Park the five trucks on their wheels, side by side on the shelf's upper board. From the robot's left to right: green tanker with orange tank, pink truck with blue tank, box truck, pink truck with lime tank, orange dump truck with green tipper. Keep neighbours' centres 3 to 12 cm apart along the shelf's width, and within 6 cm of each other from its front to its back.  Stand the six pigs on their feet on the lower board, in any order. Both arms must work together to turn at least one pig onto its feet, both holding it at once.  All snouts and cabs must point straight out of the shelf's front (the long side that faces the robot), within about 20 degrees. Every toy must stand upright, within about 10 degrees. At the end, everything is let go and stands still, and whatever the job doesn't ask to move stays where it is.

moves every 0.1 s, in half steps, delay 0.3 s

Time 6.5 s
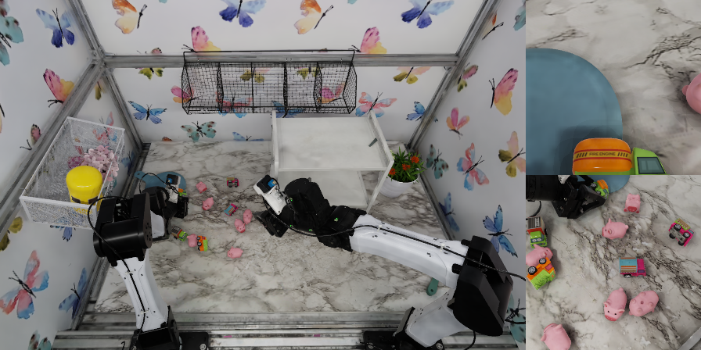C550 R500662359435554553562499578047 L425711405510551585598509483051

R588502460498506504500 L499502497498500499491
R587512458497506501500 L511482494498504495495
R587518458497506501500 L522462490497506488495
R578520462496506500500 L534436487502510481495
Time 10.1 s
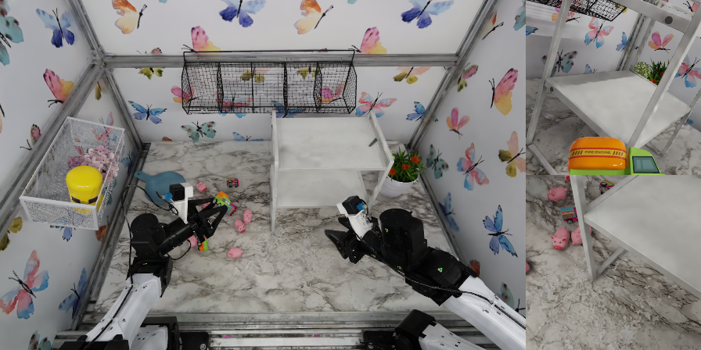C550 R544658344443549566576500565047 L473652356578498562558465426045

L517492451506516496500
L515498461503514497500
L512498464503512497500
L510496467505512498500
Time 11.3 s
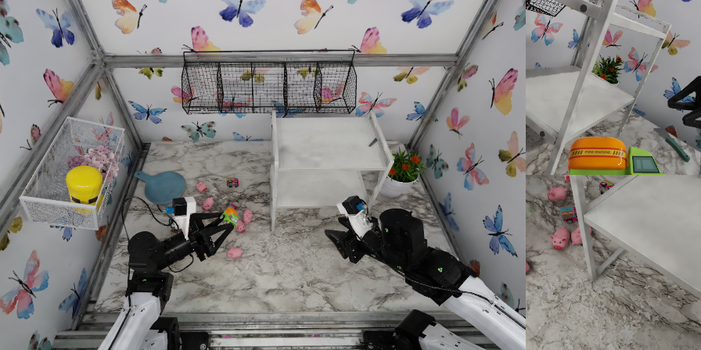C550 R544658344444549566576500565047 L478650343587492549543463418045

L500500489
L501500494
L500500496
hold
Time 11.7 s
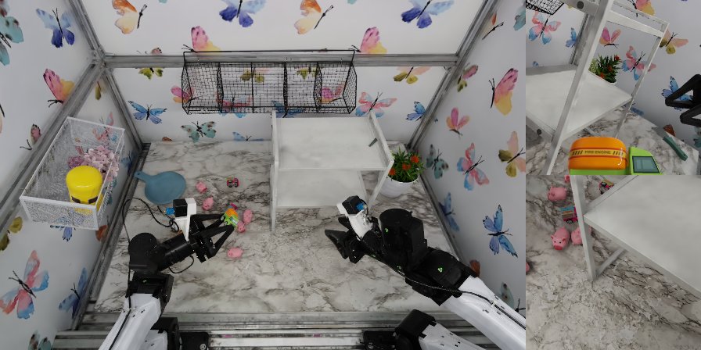C550 R544658344444549566576500565047 L479650343587492548543463417045

hold
hold
hold
hold
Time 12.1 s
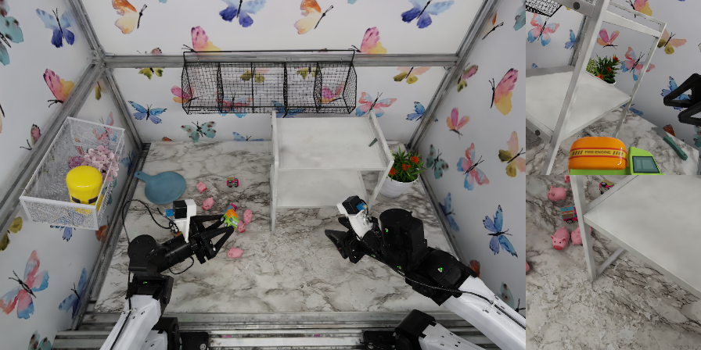C550 R544658344444549566576500565047 L479650342587491548542465417045

R490492502490510509495
R482486505478518519495
R463470505470524528500
R447448505467526536500
R436438502464526541500
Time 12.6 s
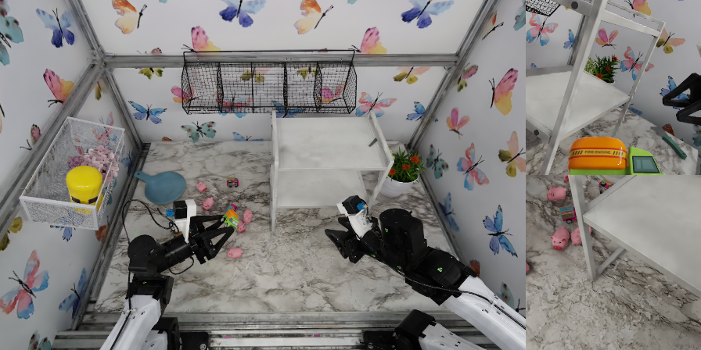C550 R543658344444550566577502564044 L479650342588491548542465416045

R434440501462528542500
R433440494462530542500
R429444492460532541500
R428452490459532539500
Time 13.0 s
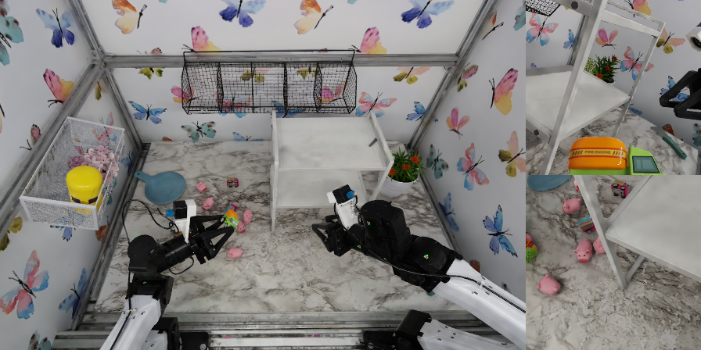C550 R534654344443553563580522555043 L479650342588491548542465416045

R429456488459532539500
R455466493470526528500
R453468488471524526500
R446466483472522525500
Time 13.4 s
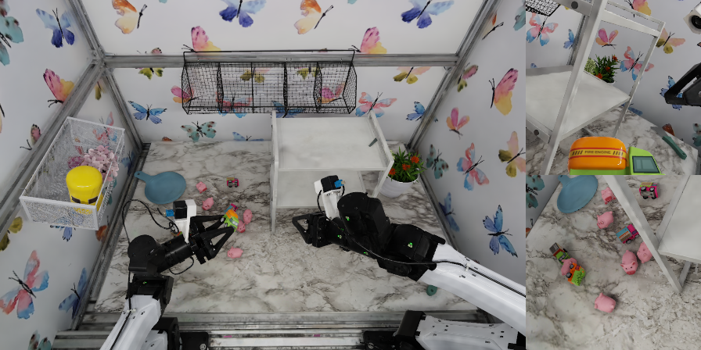C550 R520647343440553559579546540043 L479650342588491548542465416045

R449468482478518521500
R447470481477518523500
R454474482476520520500
R448472479476518520500
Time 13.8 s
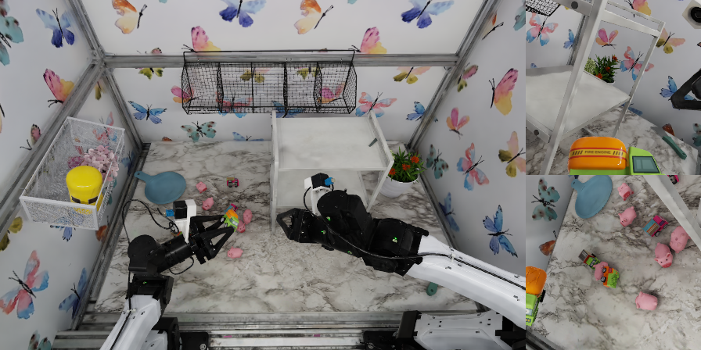C550 R511643340438554557576560526043 L479650342588491548542465416045

R452474479478516519500
R466480483482516516500
R474484484486514511500
R479484488489512510500
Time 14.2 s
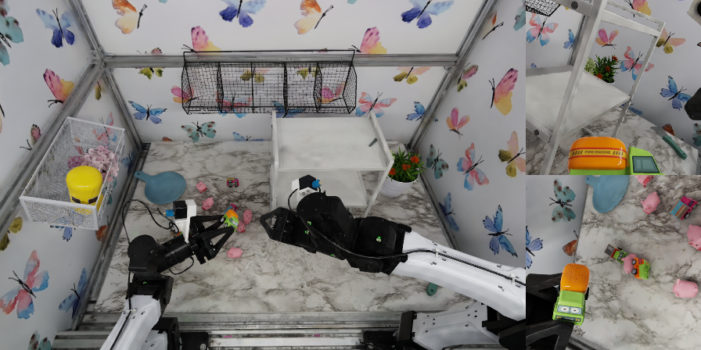C550 R500640336436554554570570513043 L479650342588491548542465416045

R483484490490510507500
R484484491492508508500
R484484491493508506500
R484486491493506506500
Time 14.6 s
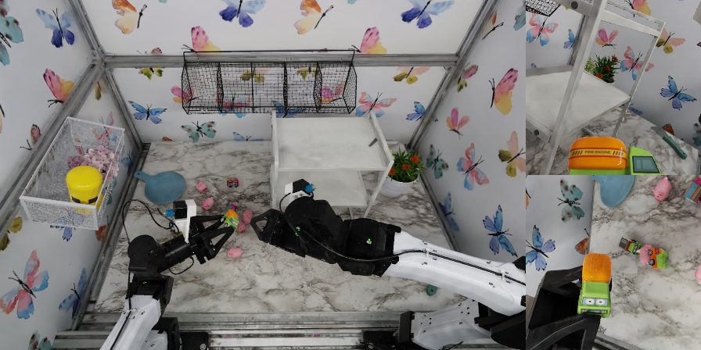C550 R497639334435554554567574506043 L479650342588491548542465416045

R484486491493506506500
R490488493496506505500
R494488495
R496488498
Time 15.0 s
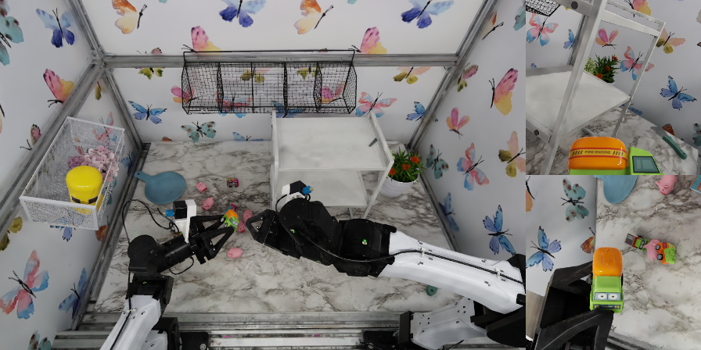C550 R494639333435554553565576502043 L479650342588491548542465416045

R498488499
R498488499
R496488498
R498490499
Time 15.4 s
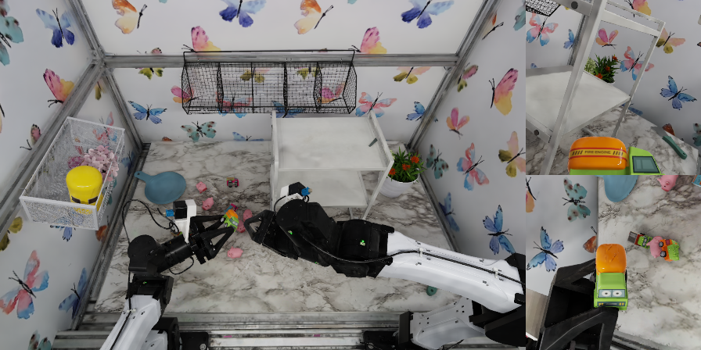C550 R494638333435554553564577500043 L479650342588491548542465416045

hold
hold
hold
hold
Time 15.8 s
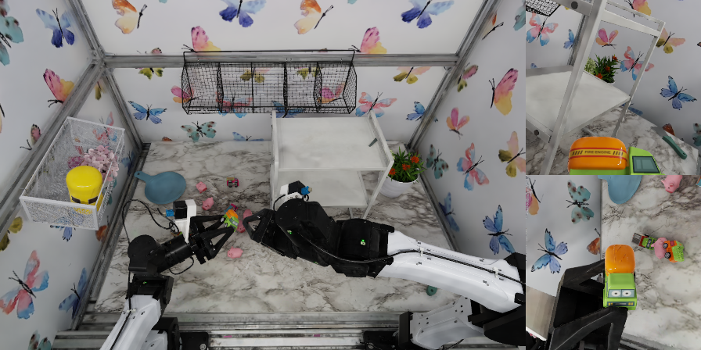C550 R493637332435553554563577500043 L479650342588491548542465416045

hold
hold
hold
R482504507500494500508
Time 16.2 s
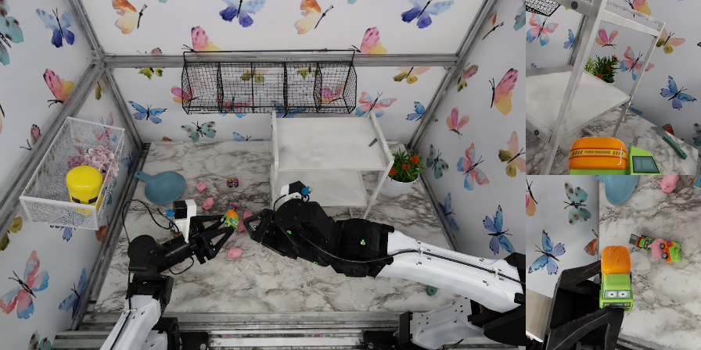C550 R493637332436554554564577499043 L479650342588491548542465416045

R464510517499490502508
R453522532499490502505
R452526538499490502500
R466514533501492503500
R469504526503494503500
R471500522502494505500
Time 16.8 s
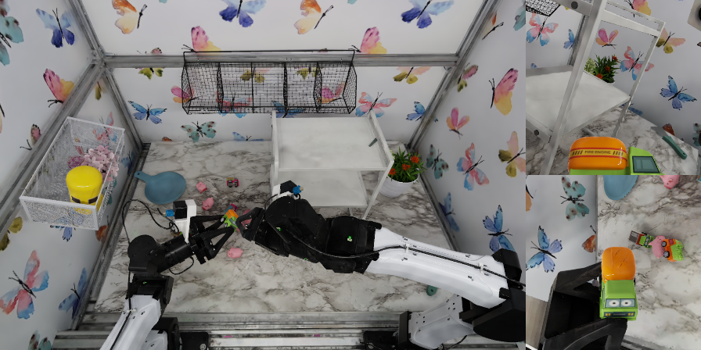C550 R489641335436556552565576499050 L479650342588491548542465416045

R472502523502496505500
R480504520503496503500
R484504517
R484502512503496503500
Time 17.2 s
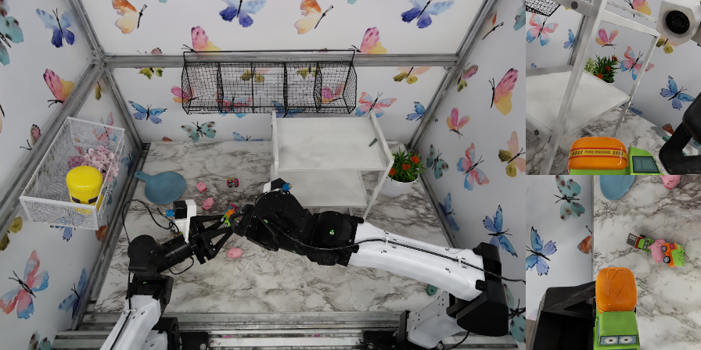C550 R485644339436557551566575499050 L479650342588491548542465416045

R485502515503496503500
R485504515
R485504515
R485504515
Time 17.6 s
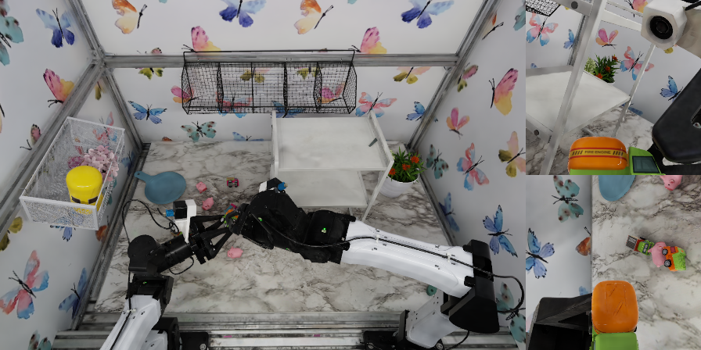C550 R483646340436558551566575499050 L479650342588491548542465416045

R487502514
R491498511
R494496508
R495496506502496501495
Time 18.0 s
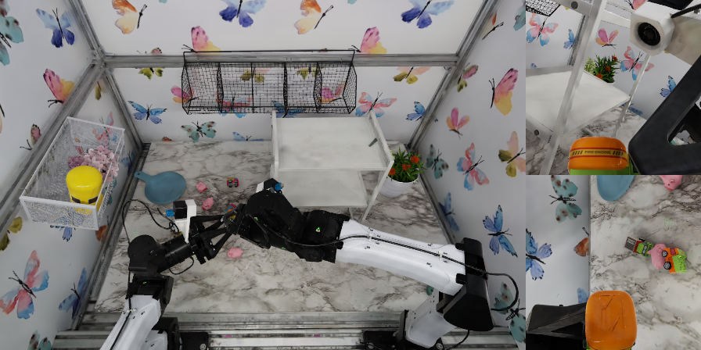C550 R481648342436558551567575499050 L479650342588491548542465416045

R495498506502496501495
R495498506502496501491
R498498505502498501491
R497498503499498502491
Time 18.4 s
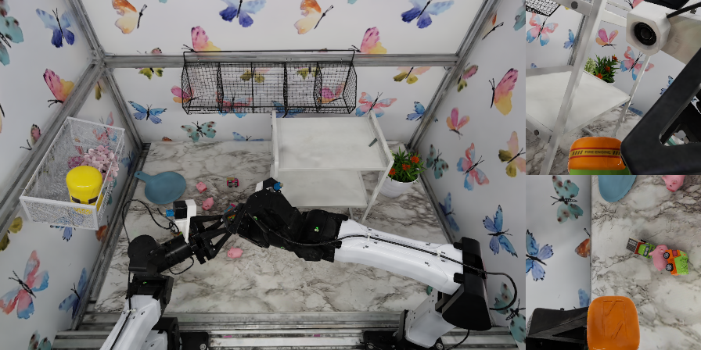C550 R481648342436557551566575500046 L479650342588491548542465416045

R497498501499500502491
R497500501500500500491
R499498502500500500491
R500498500500500500491
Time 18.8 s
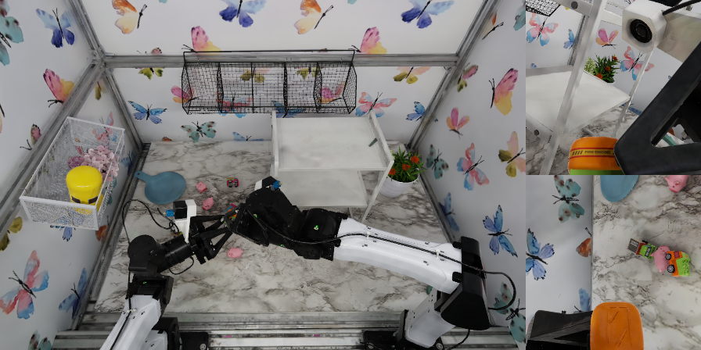C550 R480648343435557550566575501034 L479650342588491548542465416045

R498494499501500503491
R498496499499500502491
R500496500499500502495
R498496499499500502495
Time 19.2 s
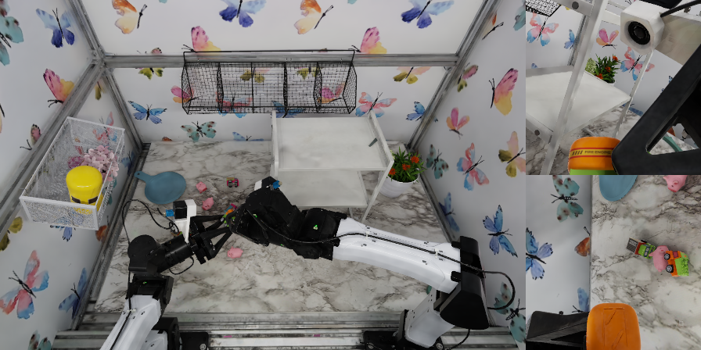C550 R480649343435557550567575501026 L479650342587491548542465416045

R500496500499500502495
R500496500499500502506
R500496500
R498496499
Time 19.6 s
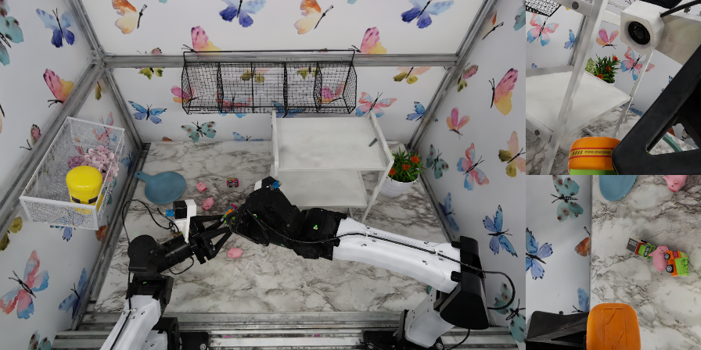C550 R480649343435557550567575501026 L479650342587491548542465416045

R500496500
R500496500
R500496500
R500496500
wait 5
L500500500500502500514
L501500498500502500510
L501498498500500500506
R504510500 L500496500
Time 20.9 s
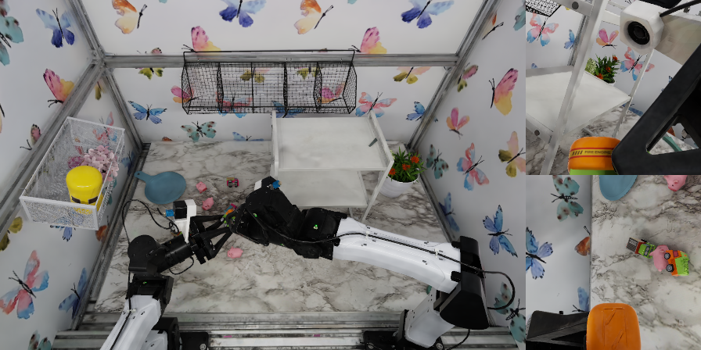C550 R480648343435557550566575500026 L479650342587491548542465416047

R505514498
R505514498 L498498504
R505514498 L490498489500504500500
R505512498 L481496474502510501500
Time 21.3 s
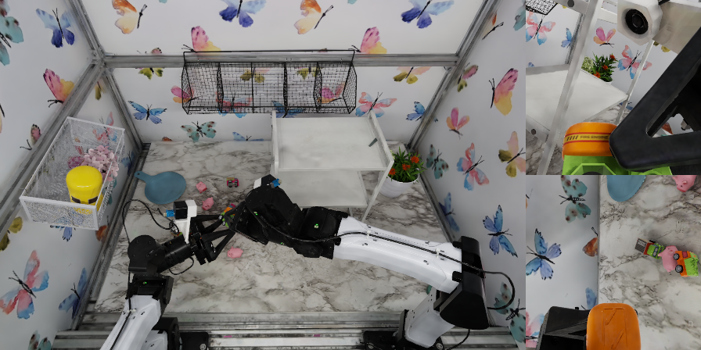C550 R479646343433556550564577501026 L479650341588492547541465416056

R522512501504504486500 L466496478499504497500
R539510500507506479500 L460498487495500496500
R552494506513508475500 L456496515489488491500
R559474511518508475500 L452492540485478489500
R548464510517508481500 L466492537487482490500
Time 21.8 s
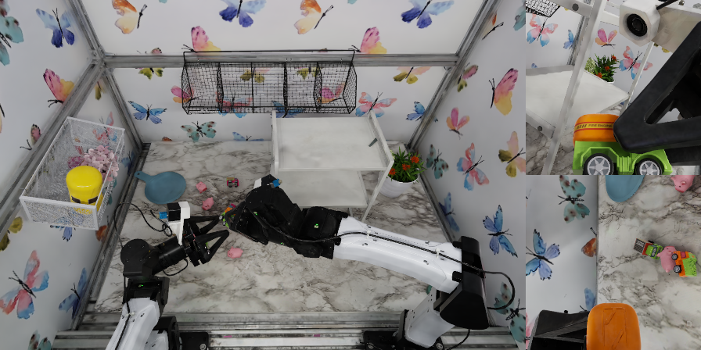C550 R480647343435557550566575500026 L475650340587491548542465416056

R543450512518506484500 L469486556485480489512
R542446514520508485500 L472476573485476489512
R542448514520506485500 L471472581485474489508
R544448513520508485500 L474482589480470491500
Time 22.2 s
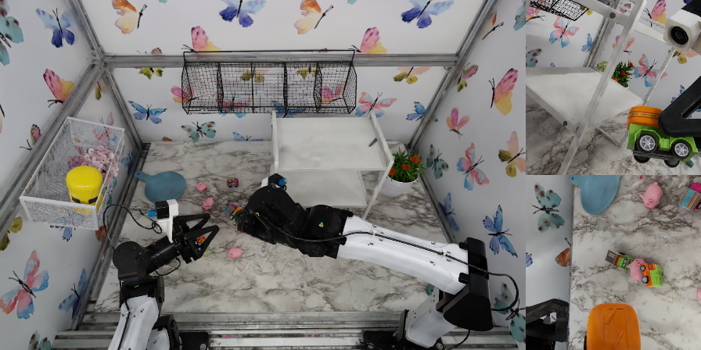C550 R486647345443561555574567502026 L469651344583491555547458422058

R546448514519508482500 L480492594476470494500
R546446514519508482500 L483494597477470497500
R550446516520508480500 L481508601476468500500
R553450515520508480500 L482520599474466504500
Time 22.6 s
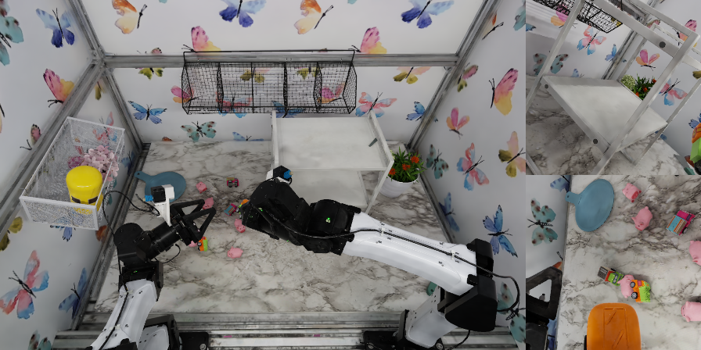C550 R490642347449560561578562504026 L465650356577494564552448433068

R552454512518508479500 L484522591475468506500
R552450512518508479500 L486528590475468511500
R553444513520508480500 L488534591476468515500
R550448511519506482500 L491536579477472516500
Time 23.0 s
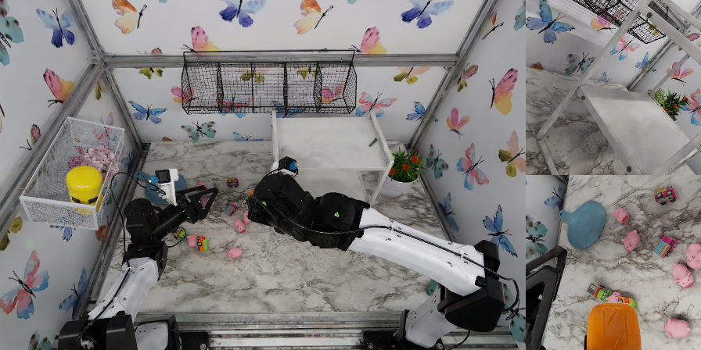C550 R495637349455559567583555507026 L464651370568503573560439447068

R551454514518508479500 L490544577476472520500
R554452515521508478500 L491550575474472524500
R548454515519508482500 L494542563479476522500
R548460521519510478500 L496550559478476525500
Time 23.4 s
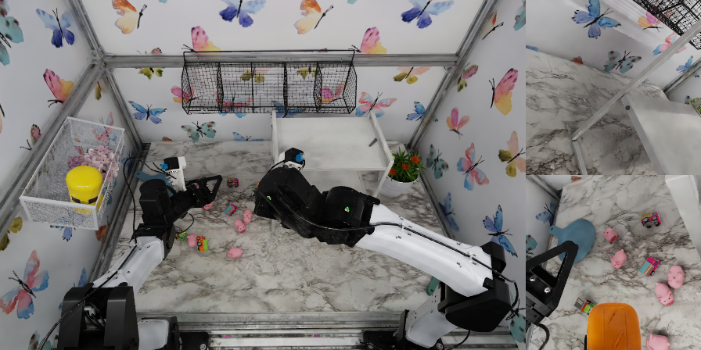C550 R499631350461557572587548509026 L464657382558518580569438464068

R547462523520510476500 L496558557476476529500
R540466522515510481500 L498544549480480524500
R537478525515510476500 L497552547480480530500
R536486527515512472500 L496560544477480536500
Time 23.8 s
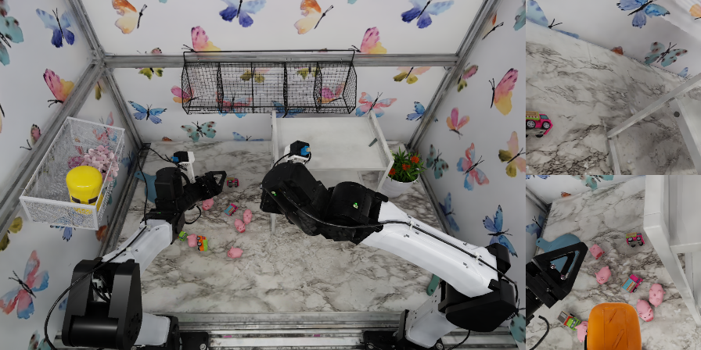C550 R504626352467554577591541510026 L465665391547534581579442479068

R535486531516512468500 L503568547475480541500
R533488534517512466500 L505576544473482545500
R534488533515512465500 L502576534474484548500
R535486531515514467500 L503568528477486547500
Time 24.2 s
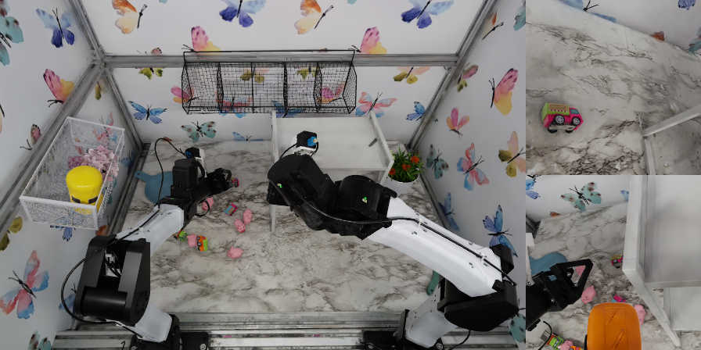C550 R508621355474551582594533510026 L467674398536549579587452491068

R527488523512510473500 L496546518485488535500
R528490521511510474500 L494540513485490533500
R526492520509510475500 L494536513488492532500
R524490520509510475500 L500534515489494530500
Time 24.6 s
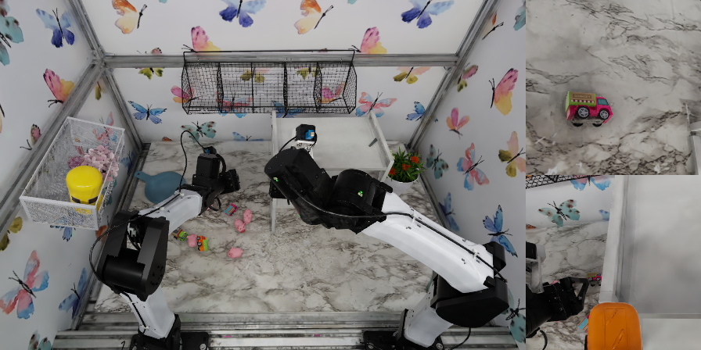C550 R512619360484547587598521507026 L471685403521565573595470499068

R519494517506508481500 L500528509491496525500
R518496513506508481500 L498524505492496523500
R518496513505508483500 L497518507494494519500
R517496512505508483500 L500518509494496519500
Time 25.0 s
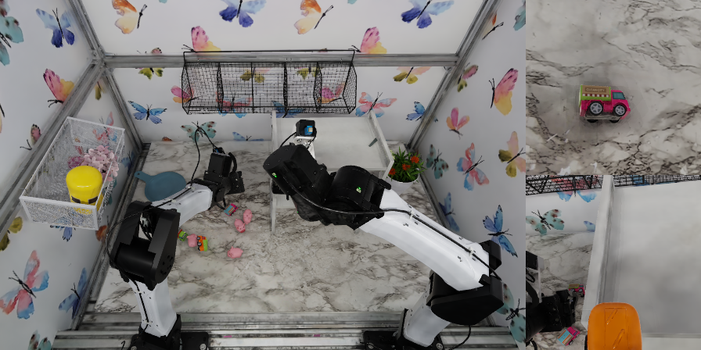C550 R514617362490545589599512505026 L472690405510571569599483503068

R516496514505508485500 L503520508494496519500
R517496512505508485500 L501520507494496519500
R517496512505508485500 L501520507494496519500
R515496511504506486500 L499514506495498515500
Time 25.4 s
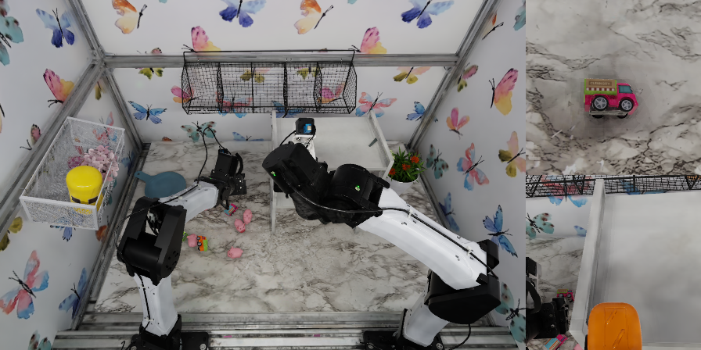C550 R516617363494543590600507504026 L473694405504575566600492503068

R511498509503506488500 L498510505498498510500
R510500507502504490500 L496504505499498508500
R506500505501504492500 L496502505499496506500
R506502505501504492500 L496502505500496504500
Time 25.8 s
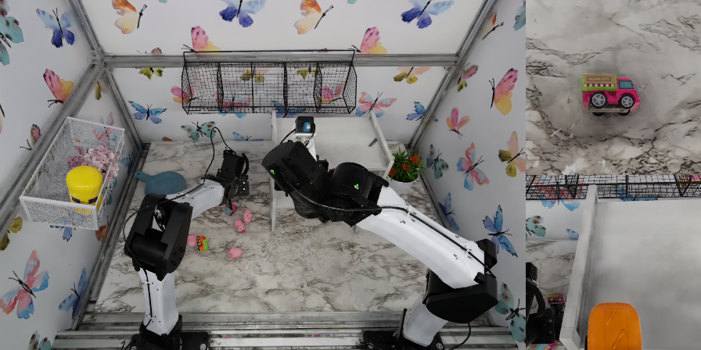C550 R517616364496542591600504502026 L473696405500576565600498503068

R506502505501504494500 L498502505
R506502505501504494500 L499502506
R505500502 L500502504
hold
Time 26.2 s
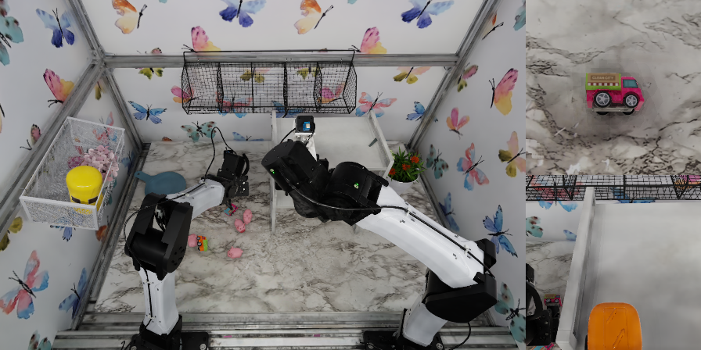C550 R517616364497542591600502502026 L473696405498576564600499504068

hold
hold
hold
hold
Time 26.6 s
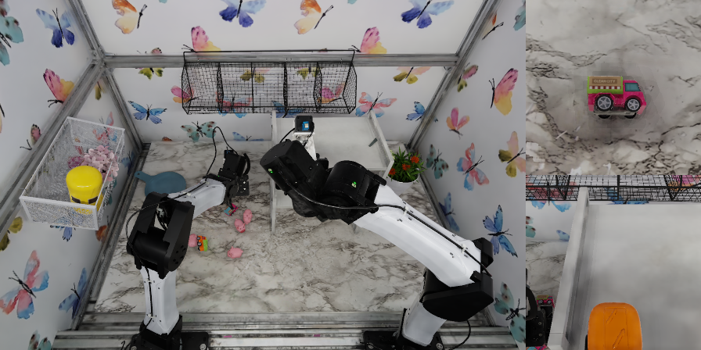C550 R518616365500542591600500500026 L473696406496576565600501505068

hold
R487500520502496505500 L503512517503500499500
R477502542503492508500 L505522533506502496500
R479512563503494508500 L502540545504502495500
R480526570502494505500 L499544548504500495500
R477530551499492502500 L500530539504502495500
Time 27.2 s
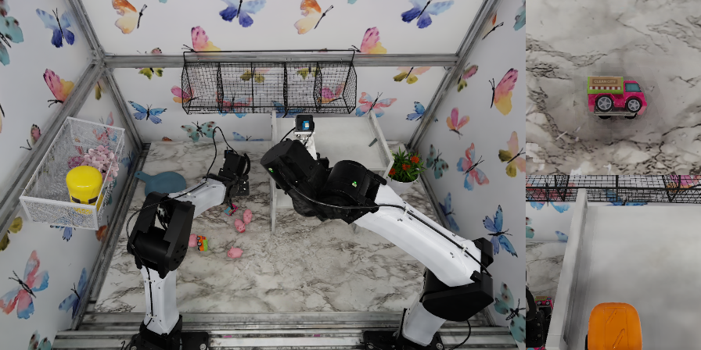C550 R518615367500540591600500500026 L473698407496576564600501505068

R478532540499492502500 L496520538506502496500
R481528533499492502500 L498514534506502496500
R486528531499494502500 L498514534506502496500
R489524526499494502500 L498512525
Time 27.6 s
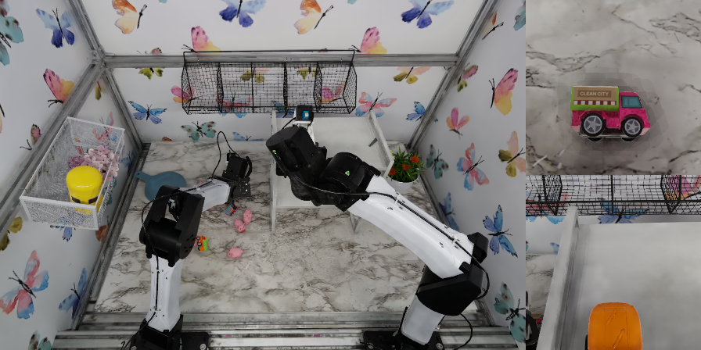C550 R519618376501540592600501499026 L474706411496577563600501505068

R486524518498494504500 L497512523
R485526513497494503500 L497508523
R486526511497494503500 L497508523
R488526512 L496510520
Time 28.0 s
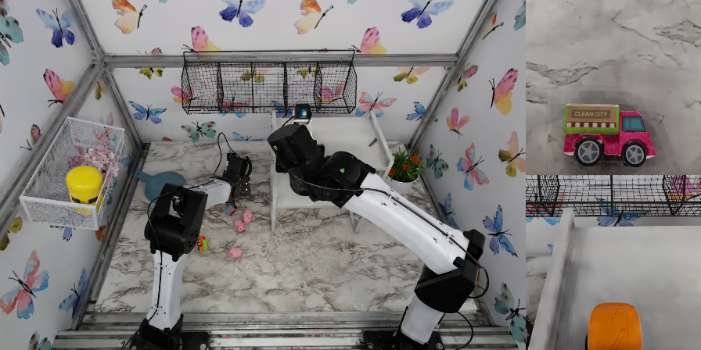C550 R519620380501540592600500499026 L473709414496577564600501506068

R489528510497496501500 L496512518501504498500
R490528509 L496512520
R490522507 L496508518
R489518504 L497504512
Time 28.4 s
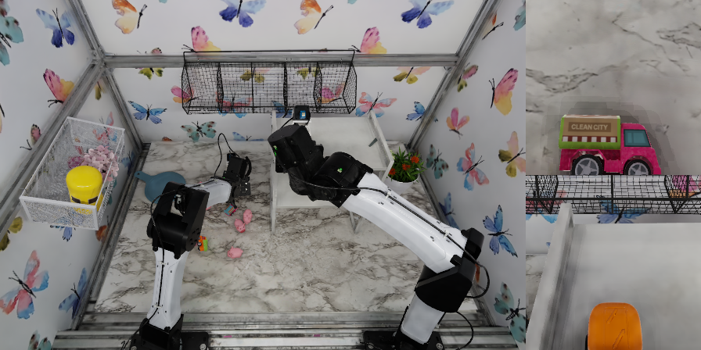C550 R519623381501540592600499499026 L473711416496576564600501506068

R490510502 L497500507
R490506502498494504500 L499498508
R490508502 L499498508
R491508500 L499498508
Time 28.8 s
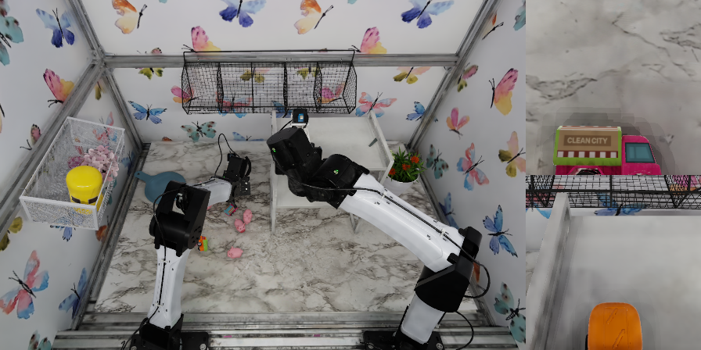C550 R519625382502541591600498498026 L473712418496577564600501506068

R491508500 L497498507
R494504499 L498498505
hold
R500496500
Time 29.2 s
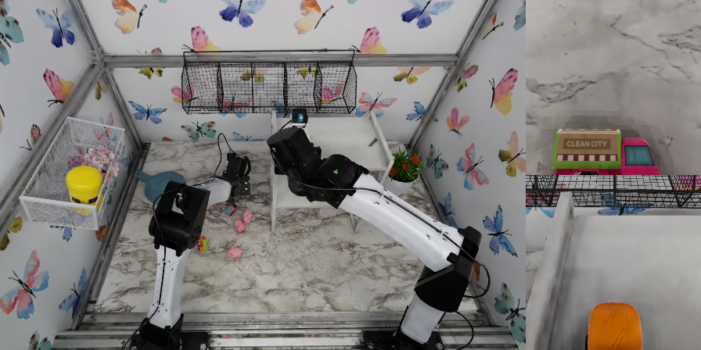C550 R518626382501541591600499500026 L473712418497576564600500505068

R503496499
R503498499
R503498499
R503498499
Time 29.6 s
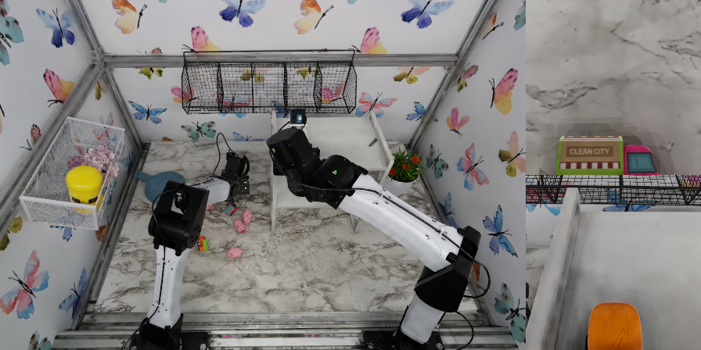C550 R518626383499542591600500501026 L473712419498576565600499504068

R503496499
R503496499
R503496499
R503496499500502500514 L500500500500498500495
R503496499500502500511 L500502500500498500495
R503496499500502500506 L500500500500498500491
R503496499 L500500500500498500491
R503496499 L500500500500498500491
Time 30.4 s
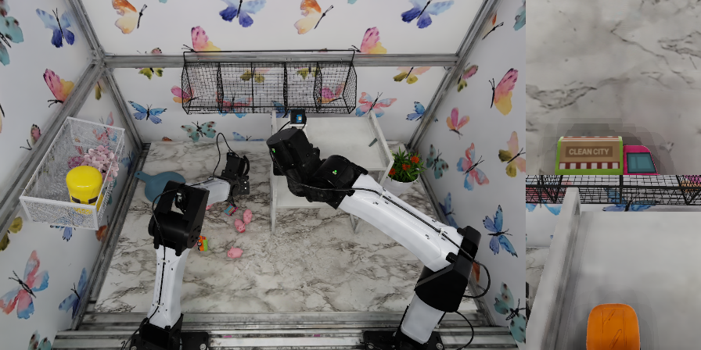C550 R518627383499542591600500501037 L473712419498576565600499504064

R503496499 L498500499500500500491
R502496501 L499502497500500500491
L499502497500500500491
L499502497500500500491
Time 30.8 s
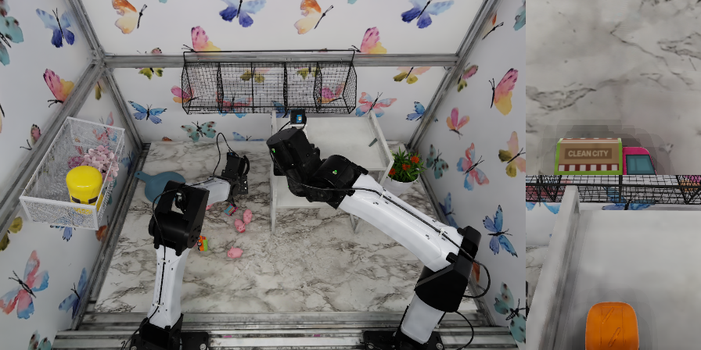C550 R518627382499542591600499501036 L473712419498576565600499504053

L499502497500500500491
L499502497500500500491
L499502497500500500495
L499502497500500500495
